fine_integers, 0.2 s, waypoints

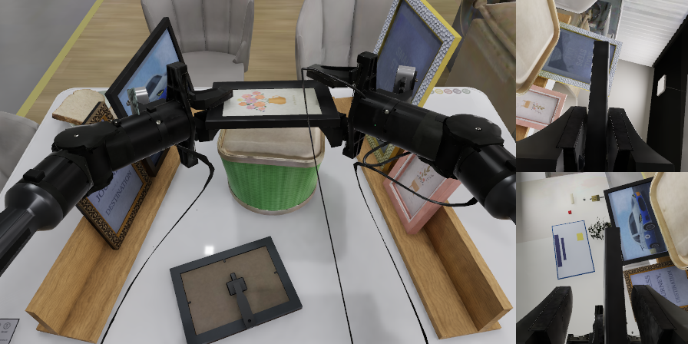R 477 -79 350, 68 72 -13, -20 1 -98, 48. L 466 60 342, 68 -72 -15, 21 0 98, 13. Camera 3 6 706, 67 1 -75, 0 -100 -1
47685,-7915,35029,-15485,7546,-4467,4804,46643,5999,34214,15664,7650,4439,1302

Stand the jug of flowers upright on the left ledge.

46911,-10330,34510,-15519,7562,-4401,4816,46832,6076,34412,15525,7729,4483,0
